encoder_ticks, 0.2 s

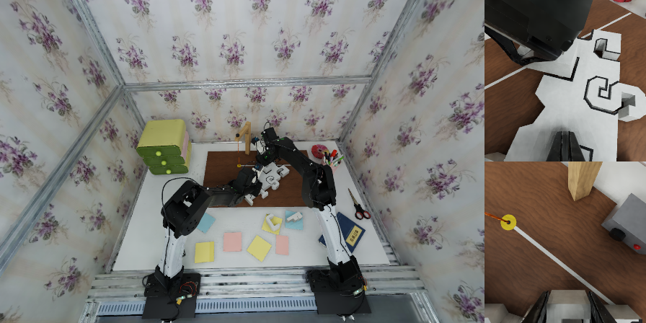R joints 21 143 129 -49 -7 -13, 540 -65 67, 37 28 -88, 60 -80 0, 36. L joints -39 120 67 17 -3 -1, 424 -39 54, 65 -49 -57, -60 -80 0, 6. Camera -124 35 866, 64 0 -77, -2 -100 -2
2291,3675,3510,1490,1964,1895,36,1600,3412,2816,2244,2019,2034,6

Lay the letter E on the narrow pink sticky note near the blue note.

2290,3658,3511,1489,1956,1891,29,1600,3412,2816,2244,2019,2034,6
